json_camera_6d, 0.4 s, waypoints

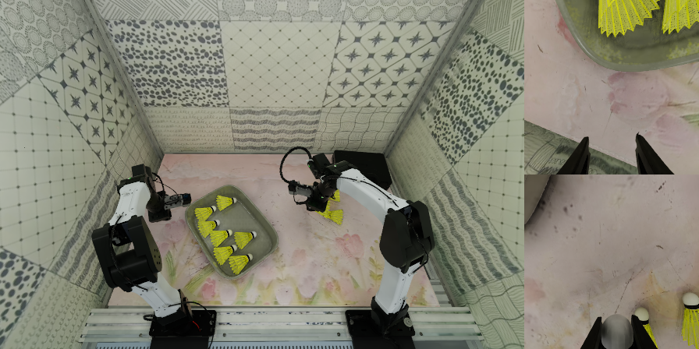R 185 121 890, -19 53 83, 36 -75 56, 26. L -359 147 877, 2 46 89, 31 84 -44, 41. Camera 878, 0 -63 -77
{"right": {"position": [0.185, 0.121, 0.890], "rotation": [-0.913, -0.404, 0.049, 0.361, -0.749, 0.556], "gripper": 0.026}, "left": {"position": [-0.359, 0.147, 0.877], "rotation": [0.950, -0.285, 0.130, 0.313, 0.841, -0.442], "gripper": 0.041}}

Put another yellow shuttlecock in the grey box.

{"right": {"position": [0.141, 0.143, 0.860], "rotation": [-0.610, -0.677, 0.411, 0.789, -0.467, 0.400], "gripper": 0.021}, "left": {"position": [-0.359, 0.147, 0.877], "rotation": [0.950, -0.285, 0.130, 0.313, 0.840, -0.443], "gripper": 0.041}}
